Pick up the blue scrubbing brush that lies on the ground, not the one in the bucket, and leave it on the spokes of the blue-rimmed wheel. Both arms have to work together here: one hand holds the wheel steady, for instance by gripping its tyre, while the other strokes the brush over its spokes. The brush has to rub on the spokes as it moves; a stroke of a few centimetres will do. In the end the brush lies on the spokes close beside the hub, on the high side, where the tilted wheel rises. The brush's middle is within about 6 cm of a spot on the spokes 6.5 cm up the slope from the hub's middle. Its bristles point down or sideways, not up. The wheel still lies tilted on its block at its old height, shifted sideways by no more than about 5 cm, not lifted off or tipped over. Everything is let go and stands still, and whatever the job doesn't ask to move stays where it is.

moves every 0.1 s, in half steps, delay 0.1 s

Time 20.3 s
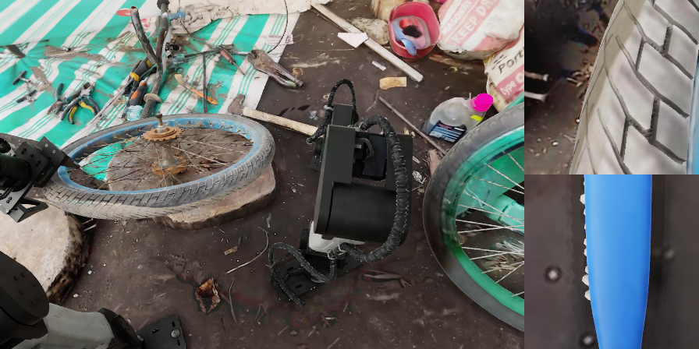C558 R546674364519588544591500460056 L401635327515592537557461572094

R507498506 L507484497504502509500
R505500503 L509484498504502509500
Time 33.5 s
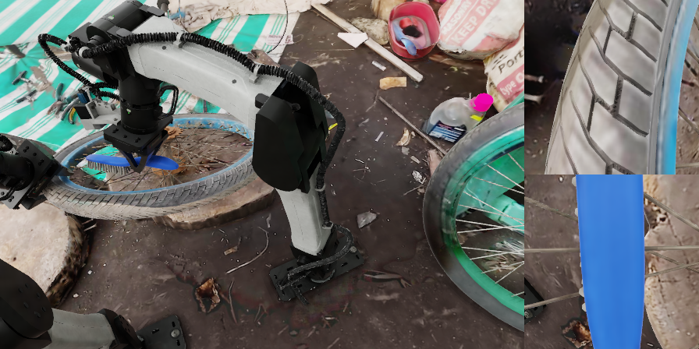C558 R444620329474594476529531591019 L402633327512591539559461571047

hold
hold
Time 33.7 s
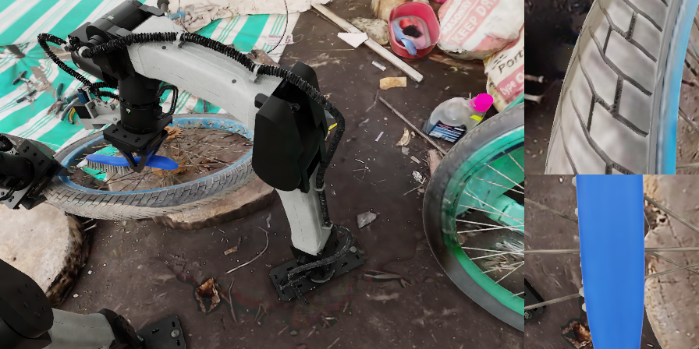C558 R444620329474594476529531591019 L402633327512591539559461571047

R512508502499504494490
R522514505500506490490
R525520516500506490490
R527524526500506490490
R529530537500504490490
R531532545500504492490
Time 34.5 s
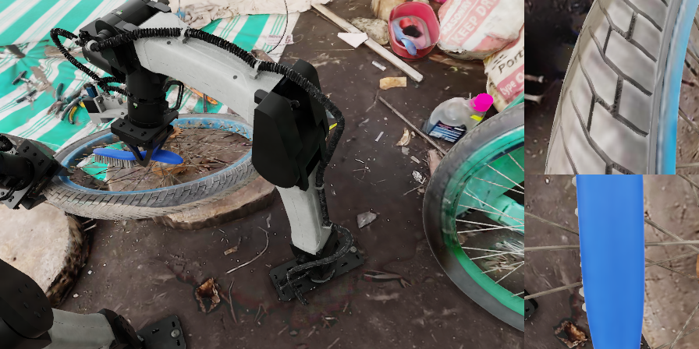C558 R447622334474594477531531590019 L402633327512591539559461571047

R523534536
R518530530500498498490
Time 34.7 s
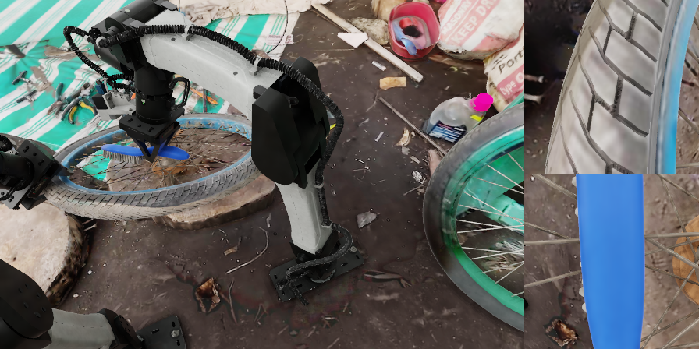C558 R448623337475594477532531590019 L402633327512591539559461571047

R515528526
R513526525502500500490
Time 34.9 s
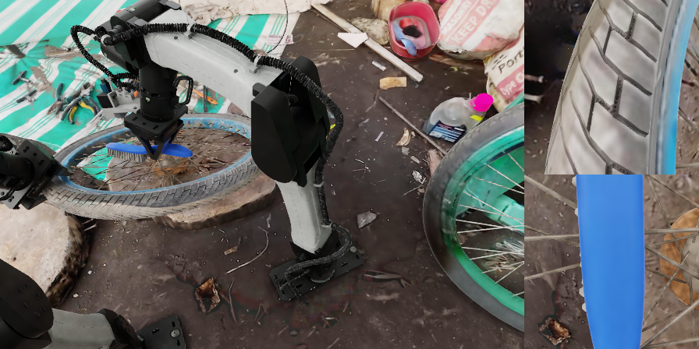C558 R449624338475594476532531590019 L402633327512591539559461571047

R515528528
R515528528504504499490
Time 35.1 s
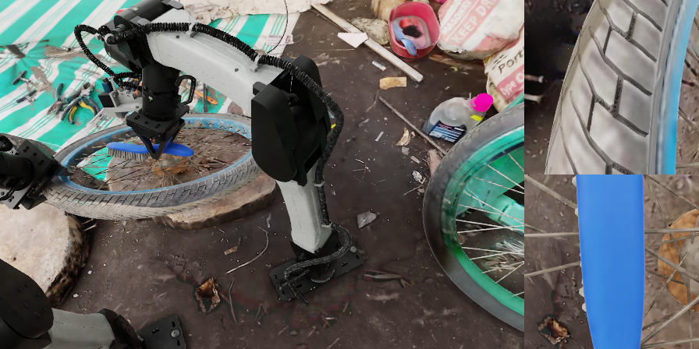C558 R450624339474593475530532590019 L402633327512591539559461571047

R516524532506504499490
R515520536508506502490
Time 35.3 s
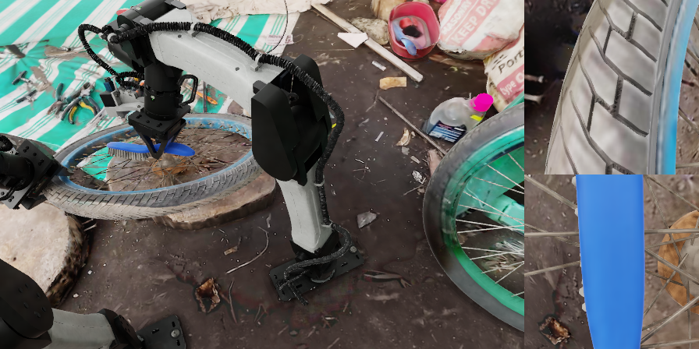C558 R450624339473593474529534589019 L402633327512591539559461571047

R515518536508506500490
R514516530510506500490
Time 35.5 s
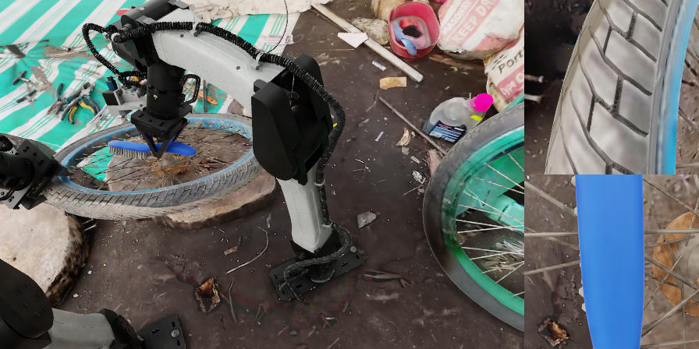C558 R450625340472592474530534589019 L402633327512591539559461571047

R512512523508504500490
R509512516508502500490
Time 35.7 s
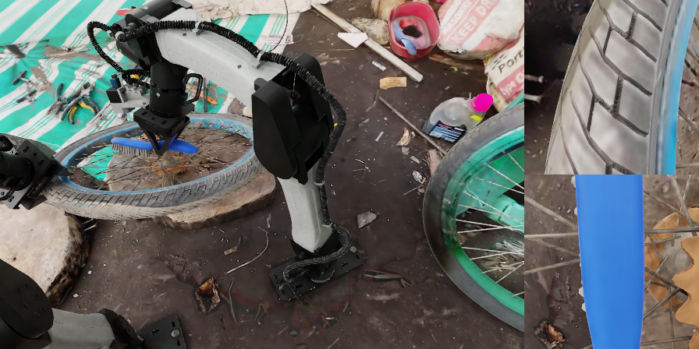C558 R451626342471592474531534589019 L402633327512591539559461571047

R509510516508502500490
R509510516508502500490
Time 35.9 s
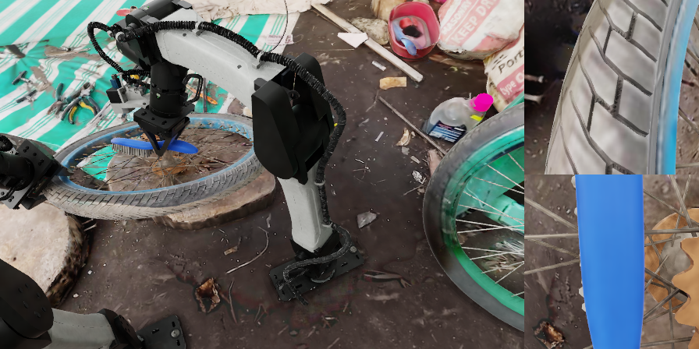C558 R451626342471592474531534589019 L402633327512591539559461571047

R509510516508502500490
R509510516509502498490
R509510516509502498490
R509510514509502498490
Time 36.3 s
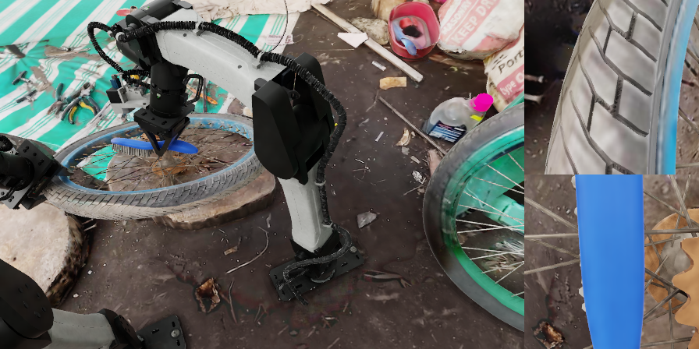C558 R451626342471592475531534589019 L402633327512591539559461571047

R509510514509502498490
R509510516509502498490
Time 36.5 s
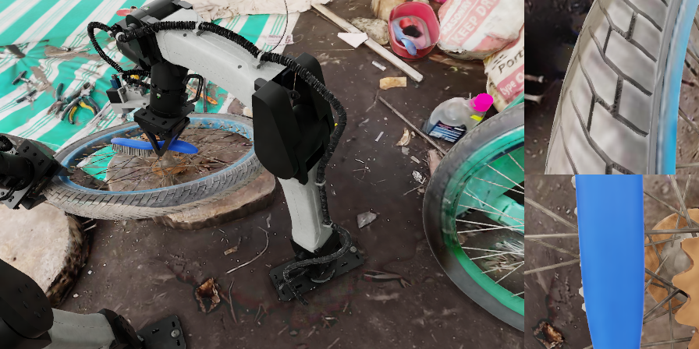C558 R451626342471592475531534589019 L402633327512591539559461571047

R509510516507502497490
R509510516507502497490
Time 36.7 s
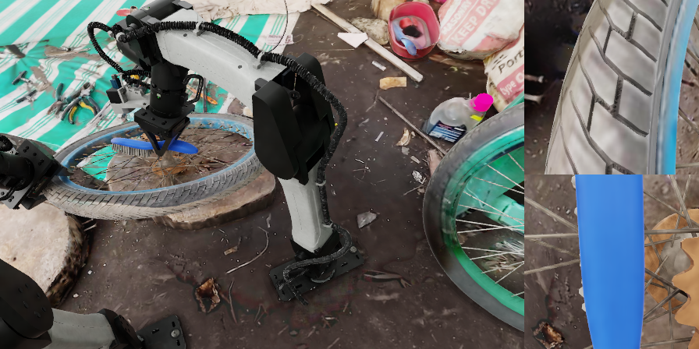C558 R451626342471592475531534589019 L402633327512591539559461571047

R509510514507502497490
R509510516507502497490
R509510514507504497490
R509510514507502497490
R509510514507504497490
R509510514507504497490
R509510514507504497490
R509510514507504497490
R509510514507504497490
R509508514507502497490
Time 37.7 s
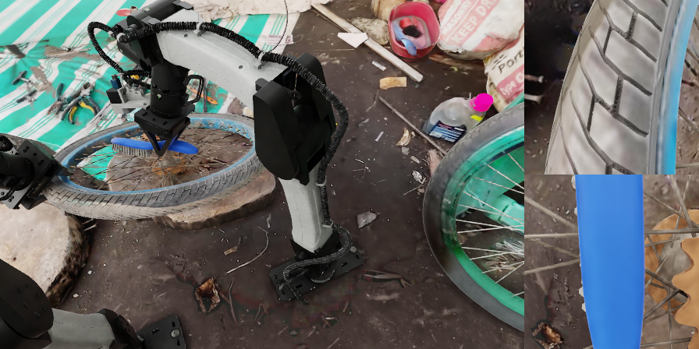C558 R451626342470592475530534589019 L402633327512591539559461571047

R507508514505502497490
R507508514505502497490
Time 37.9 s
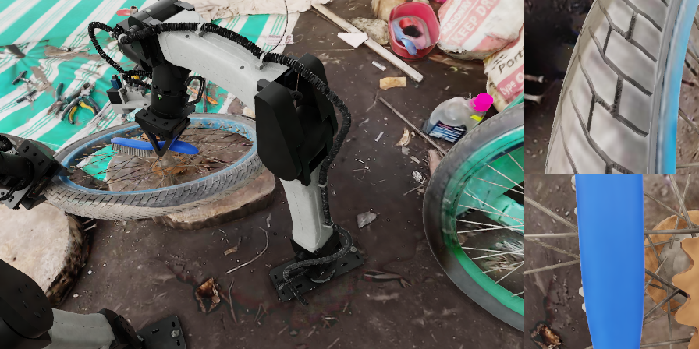C558 R451626342470592476530533589019 L402633327512591539559461571047

R508506512503502497490
R506506509503502497490
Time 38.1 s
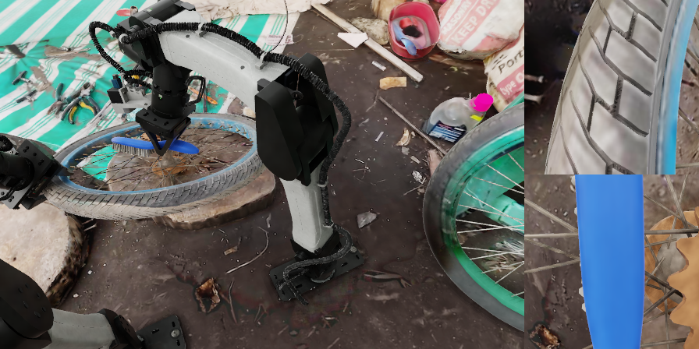C558 R451626342470592476530533589019 L402633327512591539559461571047

R506506509503502497490
R507506508
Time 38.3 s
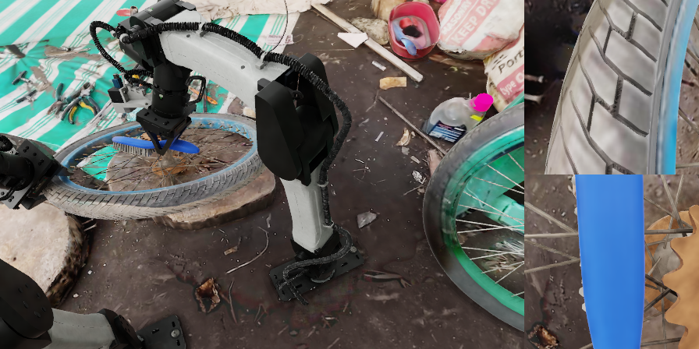C558 R451626343470592476530533589019 L402633327512591539559461571047

R505504507
R505504505
R505506505503502497514
R505504505503502497514
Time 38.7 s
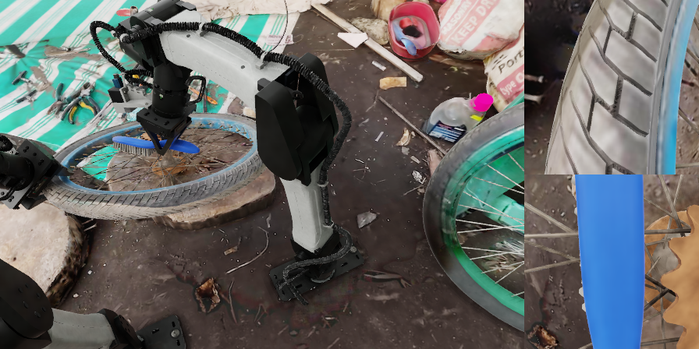C558 R451626343470592476530533589019 L402633327512591539559461571047

R505504505503502497512
hold
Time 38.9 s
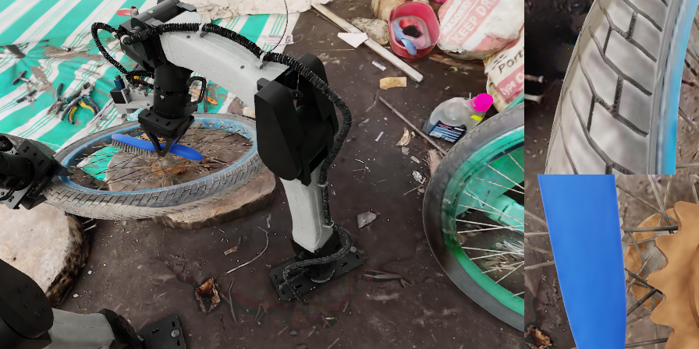C558 R452627344471593478531531590031 L402633327512591539559461571047

hold
hold
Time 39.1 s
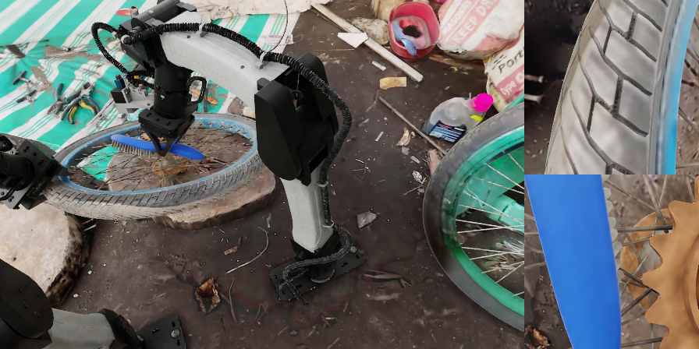C558 R452627344471593478531530590031 L402633327512591539559461571047

R499480504508500510500 L500500500500500500538
R496464509518500522500 L500498502500500500538
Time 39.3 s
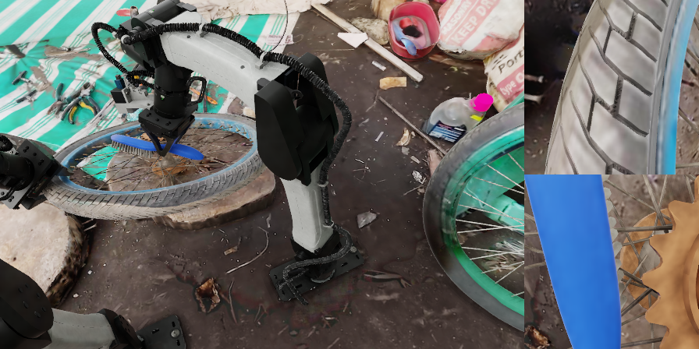C558 R452627344471593478531530590031 L402633327512591539559462571054

R497436516521500525500 L502500502498502500522
R495410522525500528500 L503506503
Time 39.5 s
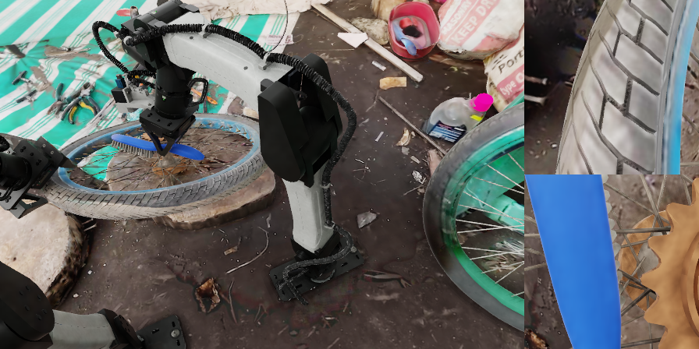C558 R452626345469593481531529591031 L401632327511591540559462571084

R495396522523500525514 L491488504
R496390520522498523514 L479470504
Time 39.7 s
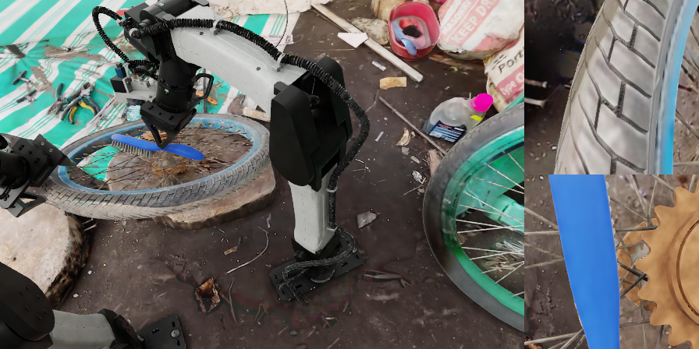C558 R452621347463592486531526592035 L401630327510591541559462571084

R506386511517496518522 L456440507497504497500
R516390501512496513515 L445438507491504492500
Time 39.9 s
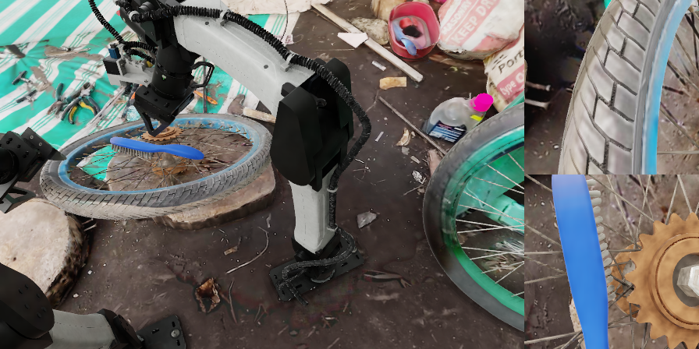C558 R450613350457590493530522593048 L398624328507590543559462571084

R518428494503494503508 L469474502488506487500
R513476486495494495500 L498512498485508483500
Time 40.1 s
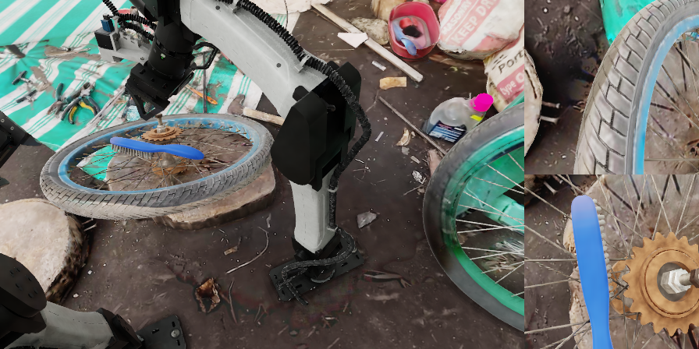C558 R451602351451587498529518594059 L391615329503589545559462571084

R509512486490494490500 L524540495484510480500
R504518489491496492500 L522540503488510481500
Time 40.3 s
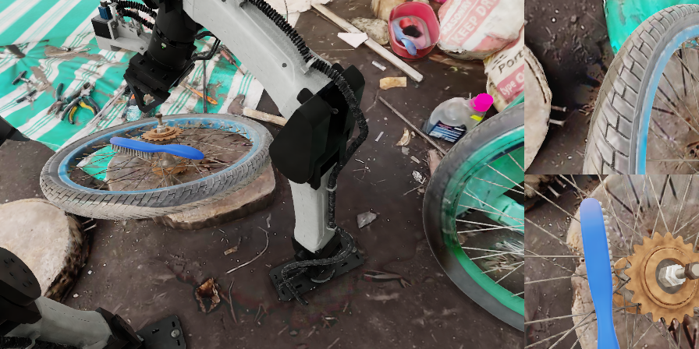C558 R452600351451587498528518594059 L390613328504590543559463572084

R502508490495496495500 L514536511491508486500
R502506492495496497500 L511534515493508486500
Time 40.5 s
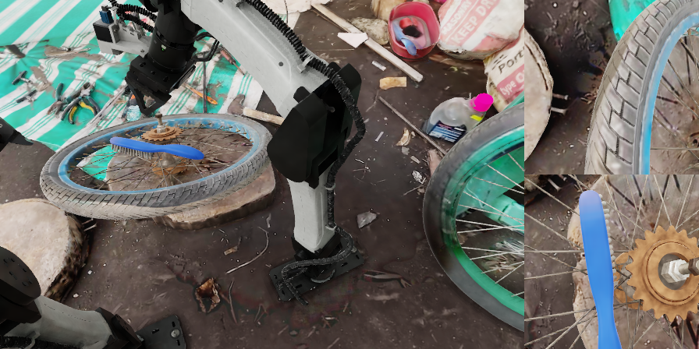C558 R452601350453588497529518594059 L391614327506591542559463572084

R502506492495496497500 L509532514495508487500
R502506492495496497500 L509532516495508487500
R502506492495496497500 L509532516495506487500
